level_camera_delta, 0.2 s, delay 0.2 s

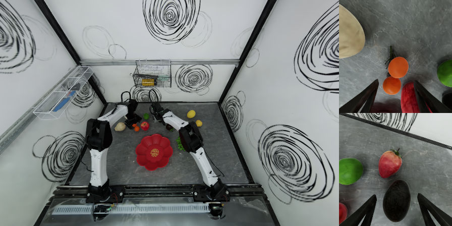R -78 741 586, -13 78 61, 95 -8 30, 84. L -276 754 505, 0 100 9, 62 -7 78, 70. Camera 799, 0 77 64, 100 0 0

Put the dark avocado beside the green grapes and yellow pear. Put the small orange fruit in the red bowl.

R500528498497497498501 L498522499497500501499
